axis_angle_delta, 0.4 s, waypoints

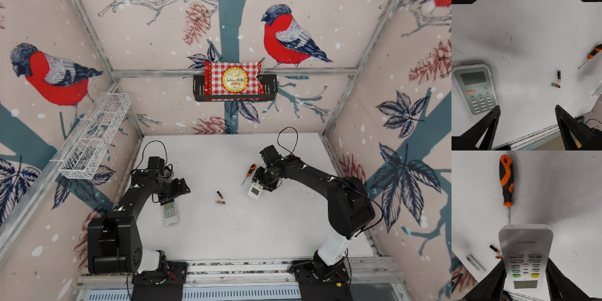R 341 -101 82, 20 31 -93, -41 -83 -37, 55. L 280 251 101, 22 -38 -90, 25 -87 42, 83. Camera -117 55 875, 64 -1 -77, -1 -100 0

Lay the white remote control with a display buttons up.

right position: -1.6 -2.2 -3.9; rotation: -0.82 0.57 -0.02 19.4; gripper: 4.0
left position: -2.8 4.8 -3.0; rotation: 0.82 0.57 0.00 18.2; gripper: 8.4
